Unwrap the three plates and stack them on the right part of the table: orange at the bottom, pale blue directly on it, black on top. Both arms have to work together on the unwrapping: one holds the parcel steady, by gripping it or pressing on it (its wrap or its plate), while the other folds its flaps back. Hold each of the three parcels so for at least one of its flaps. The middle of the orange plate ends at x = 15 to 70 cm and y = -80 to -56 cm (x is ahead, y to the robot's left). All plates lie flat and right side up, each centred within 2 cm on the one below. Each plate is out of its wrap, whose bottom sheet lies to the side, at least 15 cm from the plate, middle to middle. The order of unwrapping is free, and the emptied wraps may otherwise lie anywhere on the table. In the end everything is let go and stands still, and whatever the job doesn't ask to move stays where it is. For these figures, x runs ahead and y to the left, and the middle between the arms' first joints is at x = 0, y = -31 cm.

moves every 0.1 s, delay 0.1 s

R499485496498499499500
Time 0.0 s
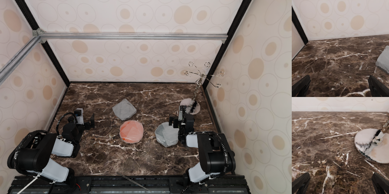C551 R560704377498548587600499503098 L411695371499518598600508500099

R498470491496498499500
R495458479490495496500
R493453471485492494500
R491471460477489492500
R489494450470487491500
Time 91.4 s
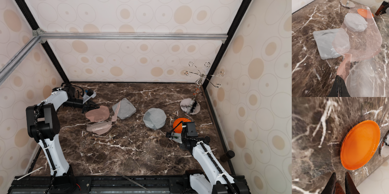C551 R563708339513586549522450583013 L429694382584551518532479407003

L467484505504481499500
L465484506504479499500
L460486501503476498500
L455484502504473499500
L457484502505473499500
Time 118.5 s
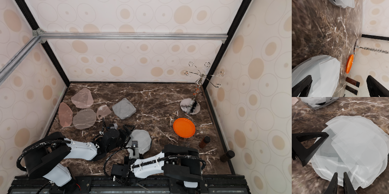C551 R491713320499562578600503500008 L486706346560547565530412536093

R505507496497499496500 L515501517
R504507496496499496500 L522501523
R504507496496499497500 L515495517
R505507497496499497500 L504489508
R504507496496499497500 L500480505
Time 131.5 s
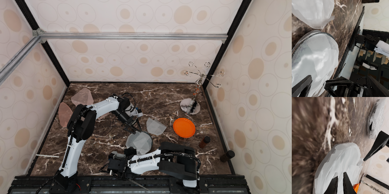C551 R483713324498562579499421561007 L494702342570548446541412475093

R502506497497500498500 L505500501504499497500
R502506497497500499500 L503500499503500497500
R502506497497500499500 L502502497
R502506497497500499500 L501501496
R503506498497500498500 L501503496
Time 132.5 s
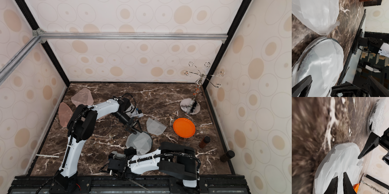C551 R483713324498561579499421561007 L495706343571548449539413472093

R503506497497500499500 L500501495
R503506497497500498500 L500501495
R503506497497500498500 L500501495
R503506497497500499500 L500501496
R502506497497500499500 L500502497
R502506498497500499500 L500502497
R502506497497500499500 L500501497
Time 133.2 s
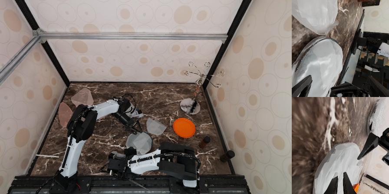C551 R483713324498561579499421561007 L495706343572547449538412473093

R502506497497500499500 L499502498
R503506497497500498500 L499501499
R503506497497500498500
R503506497497500499500
R502506498497500499500
R502506498497500499500
R503506497497500498500
R502506497497500498500
R502506497497500499500
R502506498497500499500
R502506497497500499500
R502506497497500499500 L502501498
R503506497497500498500 L505501496
R503506497497500499500 L511501491
R502506497497500499500 L518501488
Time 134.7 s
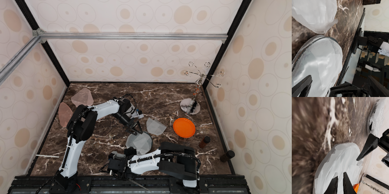C551 R483713324498561579499421561007 L496706341571548449539412472093

R502506498497500499500 L516500491
R503506497497500498500 L512500497
R503506497497500498500 L507496503
R503506497497500499500 L505493505
R502506497497500499500 L506490504
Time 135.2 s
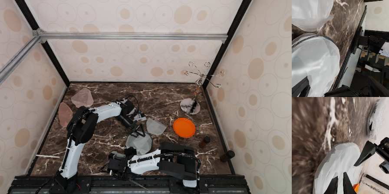C551 R483713324498561579499421561007 L499706337570549448540413473093

R502506498497500499500 L506486503
R503506497497500499500 L507482503501499497500
R503506497497500499500 L508479502500499497500
R503506497497500498500 L503480507500498496500
R503506497497500498500 L498481512501498495500
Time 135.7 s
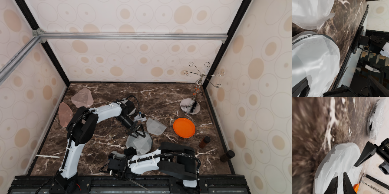C551 R483713324498561579499421561007 L499706336568551447543414473093

R503506497497500499500 L502483511501498494500
R502506498497500499500 L508485507502499493500
R502506497497500499500 L512486505502499493500
R503506497497500498500 L515486503502499493500
R503506497497500498500 L515479502502498493500
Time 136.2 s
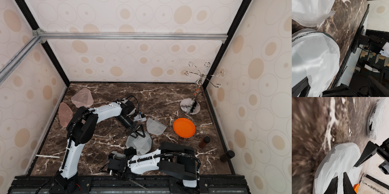C551 R483713324498561579499421561007 L499706336568551447544414474094

R502506497497500499500 L516471500502498493500
R502506497497500499500 L518461498502498493500
R502506498497500499500 L521455497502498493500
R502506497497500499500 L528453492501498493500
R502506497497500499500 L534452488501498493500
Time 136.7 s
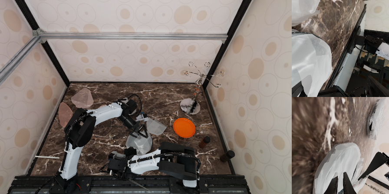C551 R483713324498561579499421561007 L504698332568551447544414474094

R503506497497500498500 L540456485501498493500
R503506497497500498500 L543460485501498493500
R503506497497500499500 L536467493501498492500
R502506497497500499500 L537474493501497492500
R502506498497500499500 L539478491502497492500
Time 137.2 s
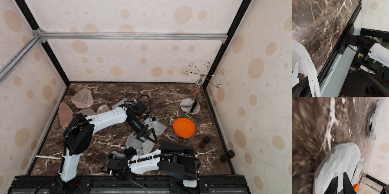C551 R483713324498561579499421561007 L515692322566552446545415474094

R502506497497500499500 L534479494502497492500
R503506497497500499500 L536486490502498491500
R503506497497500498500 L537493488501498491500
R503506497497500498500 L531494493501498492500
R503506497497500499500 L532500492501499492500
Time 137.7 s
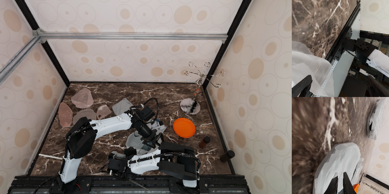C551 R483713324498561579499421561007 L526693315567552447545415473094

R502506497497500499500 L533509494501498492500
R502506498497500499500 L528512496500499493500
R503506497497500499500 L526522496499499494500
R503506497497500498500 L525526498499499494500
R503506497497500498500 L521527501500499493500
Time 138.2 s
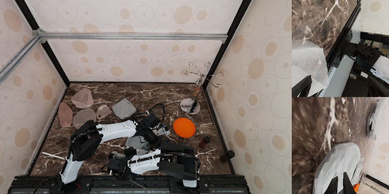C551 R483713324498561579499421561007 L533698310568552448545415473094

R503506497497500498500 L519525502500500493500
R502506497497500499500 L514505504500500493500
R502506497497500499500 L511487507500500492500
R502506497497500499500 L505469508501501492500
R502506497497500499500 L502456510501501492500
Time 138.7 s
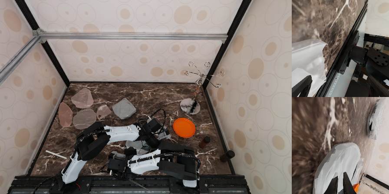C551 R483713324498561579499421561007 L535707309568553449546415474094

R502506497497500499500 L503456509501501492500
R502506497497500499500 L506458509502502490500
R502506497497500499500 L507467509502501490500
R503506497497500499500 L506475508501501491500
R503506497497500498500 L506477508501501491500
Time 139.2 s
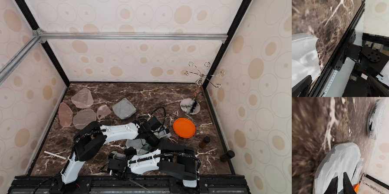C551 R483713324498561579499421561007 L534702309567553449547415474094

R503506497497500498500 L506477508501501491500
R503506497497500499500 L507478507501502491500
R502506497497500499500 L507480504501502492500
R502506497497500499500 L506485501501502493500
R503506497497500499500 L503493499501502496500
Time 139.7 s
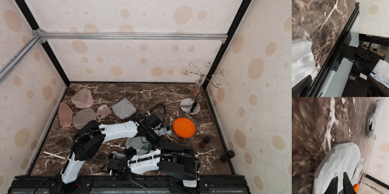C551 R483713325498561579499421561007 L535698311570549449542413474094

R503506497497500499500
R503506497497500498500 L500502500
R503506497497500498500 L500503500
R503506497497500498500 L500503500
R502506497497500499500 L500503500
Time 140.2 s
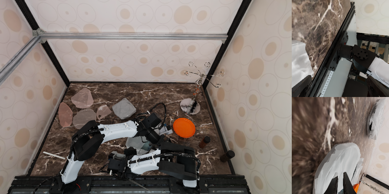C551 R483713325498561579499421561007 L536696311571547448539412473094

R502506497497500499500 L500503500
R502506498497500499500 L500503500
R502506497497500499500 L500503500
R502506497497500499500 L500502500
R503506497497500499500 L500502500
R501500499497500499500 L500502500
R500494500497500498500 L500502500
R500486500497500499500 L500502500
R499479499497499499500 L501502500
R496468491494501501540 L487502508500496501500
R492457484492502503540 L474502515500492501500
R494463484492502504540 L474503514499492501500
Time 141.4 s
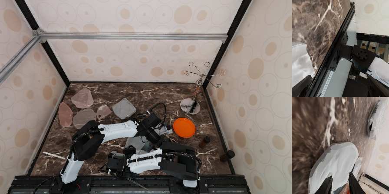C551 R482710323499565576497424565035 L535696312571547448539412473094

R497470480491504505540 L470498519500490500500
R497470480490506506540 L470495520501490499500
R491464479489507509521 L462497521501488500500
R491466485493506510506 L471497518500490500500
R495470486492507509500 L471498518500490500500
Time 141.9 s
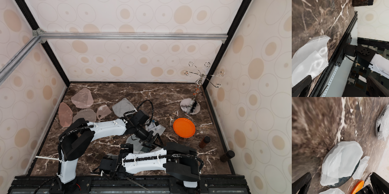C551 R479705314500578563501437578094 L520696320577548458543412479094

R497472486491507508500 L469499517500490500500
R493468484489508510500 L461501519499489501500
R492470488493506510500 L469500516500490501500
R495472489492506509500 L470499516500491500500
R496473489491506509500 L468501514500491500500
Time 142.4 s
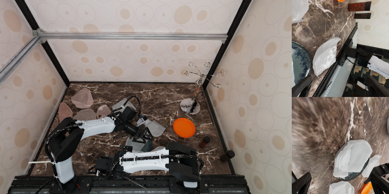C551 R478704309501586551507449586094 L510696328582547468545412484094

R494470488489507511500 L461502517500490501500
R493470493493506511500 L468501514500492500500
R495470495492507511500 L469500513500492500500
R496470496491507511500 L466502510500492500500
R496470496490508512500 L460503512499491501500
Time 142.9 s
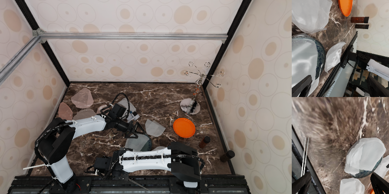C551 R478703303501593537513464592094 L498696335585548479546412489094

R495470499493507511500 L468502510499493500500
R495470499492506511500 L469501509499493500500
R496471499491507511500 L466503507498493500500
R497471500490508512500 L460503508497492500500
R497471501493506511500 L468503506497494500500
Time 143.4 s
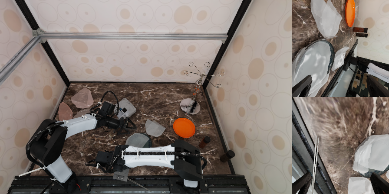C551 R478702301499598521521479596094 L485695344587548491547412493094

R497472501492506511500 L469503504497494500500
R499474502491506511500 L467504503496494500500
R501474503489507511500 L462503506496493500500
R504475504486508512500 L459503509496491500500
R508477504483508512500 L462503507496492499500
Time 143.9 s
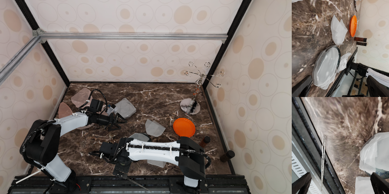C551 R479699301492600504531499595094 L469696353587549504549413500094

R512480506480508512500 L477501500497496499500
R512481508479507512500 L489500494497499499500
R513482510479506513500 L498500490497501499500
R514483511479505513500 L500499489497502498500
R518484513479504513500 L501499490497502498500
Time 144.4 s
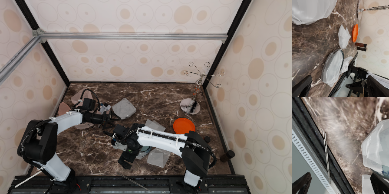C551 R486700306482595476544530585094 L463696355587549509549413503094

R520484516480504513500 L501499490497501498500
R521487517481502512500 L501499491497501499500
R520491515484501510500 L500501493
R517494511486499508500 L500502496
R512492507490498507500 L500503497
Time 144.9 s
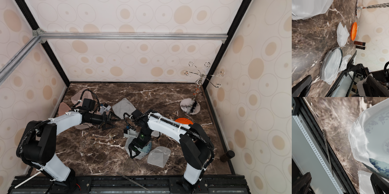C551 R494700315468584456548555569094 L463695353588548507547412504094

R509491506493498507500 L500502499
R507490506496498506500 L500502500
R506490508498498505500
R505490508499498504500
R504490508499499504500
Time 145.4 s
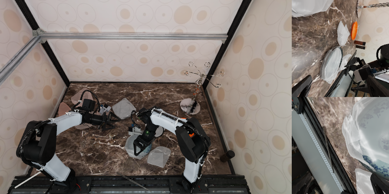C551 R498702317464578448546563563094 L463696353588548506547412505094

R504490508500499504500
R505491508499499503500
R504490507
R502489505
R501487503502499502500
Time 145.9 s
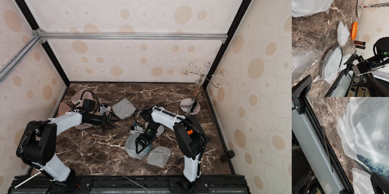C551 R499704319463575445545566560094 L463696353588548506547412505094

R500486503502499502500
R500487503502499502500
R501487503503499502500
R501489503
R501491501
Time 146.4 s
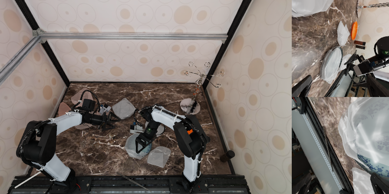C551 R499702320462574445544567560094 L463696353588548506547412505094

R501492501
R500494501
R500496501
hold
hold
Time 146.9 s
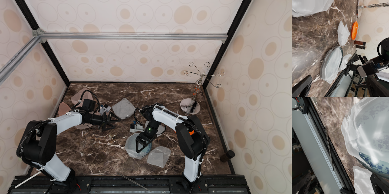C551 R499700320462575446543566561094 L463696353588548506548412505094

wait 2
R499509496500498499500
R499516493500497499500
R499521490500496499500
R500522490500496499500
R499522492500496499500
R499521496500497499500
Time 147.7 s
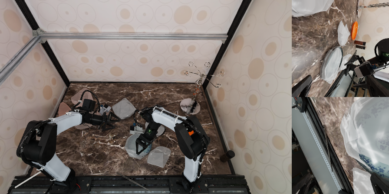C551 R499703318462575446541566563094 L463696353588548506548412505094

R500521497
R501523496498498498500
R502523495498498497500
R502523494498498497500
R502522495498499497500
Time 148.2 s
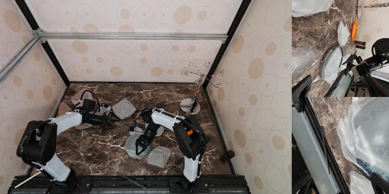C551 R498706319462575447540566564094 L463696353588548506547412505094

R502520495498499497500
R502518494498499497500
R502516494498499497500
R502515494497499497500
R502514494497499497500
